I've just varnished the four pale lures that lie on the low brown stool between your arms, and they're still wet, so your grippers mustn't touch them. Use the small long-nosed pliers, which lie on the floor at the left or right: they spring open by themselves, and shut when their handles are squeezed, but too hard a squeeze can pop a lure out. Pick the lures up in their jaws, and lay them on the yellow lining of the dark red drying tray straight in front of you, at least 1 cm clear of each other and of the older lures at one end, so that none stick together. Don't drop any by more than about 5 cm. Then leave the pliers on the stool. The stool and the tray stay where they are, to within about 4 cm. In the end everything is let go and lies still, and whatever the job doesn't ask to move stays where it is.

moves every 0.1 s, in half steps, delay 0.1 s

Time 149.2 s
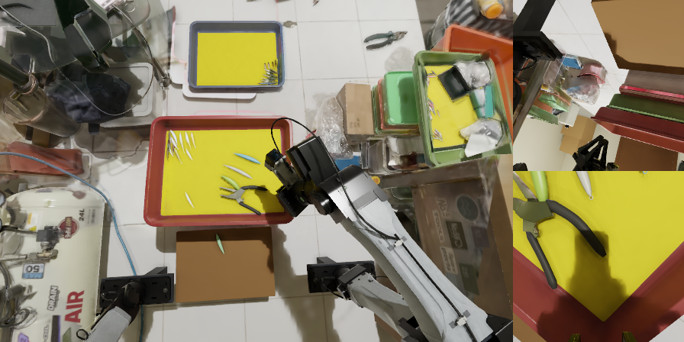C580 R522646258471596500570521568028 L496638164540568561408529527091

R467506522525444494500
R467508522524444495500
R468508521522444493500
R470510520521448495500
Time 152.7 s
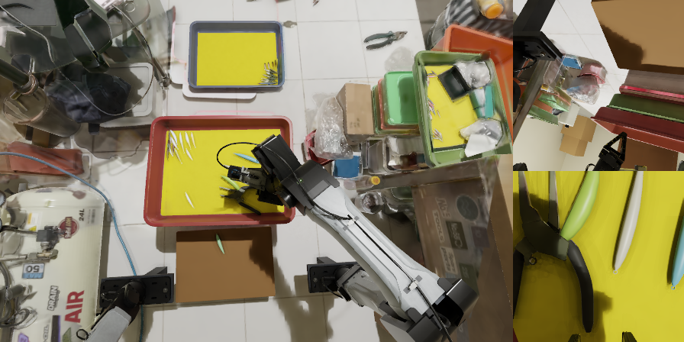C580 R510656267474596510521496598027 L496638164540568561408529527091

R509562481490506493500
R508552484491504494500
R511548485492504493500
R513540483492504493500
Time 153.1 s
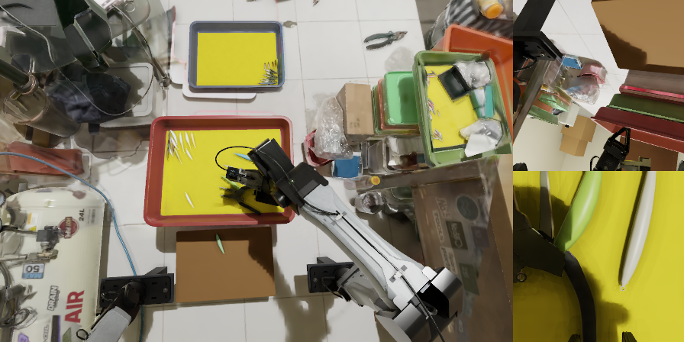C580 R509661267474596509522496598027 L496638164540568561408529527091

R514532482491504494500
R514528482491504494492
R515526484492504496492
R515526484492504496486
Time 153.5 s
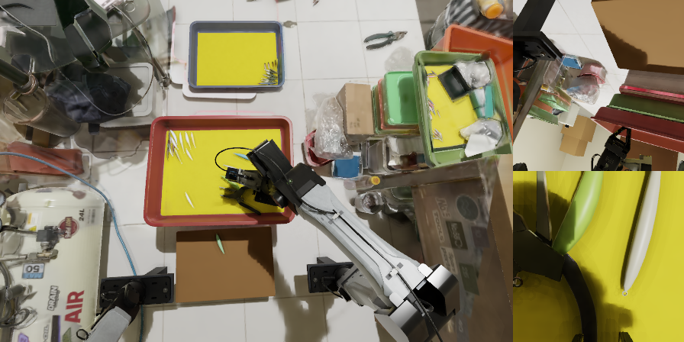C580 R508662267474596509522497598020 L496638164540568561408529527091

R515526484491502494487
R511518487494502495490
R508512491495502496494
R510512493
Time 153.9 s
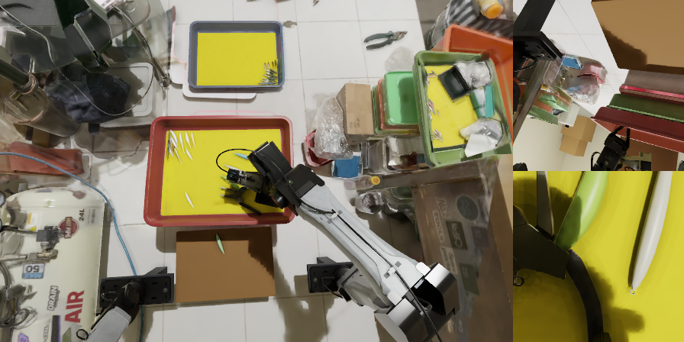C580 R509663265475597508523498597000 L496638164540568561408529527091

R510512493
R510512493
R508500494
R508488494
R506466495
R504444499
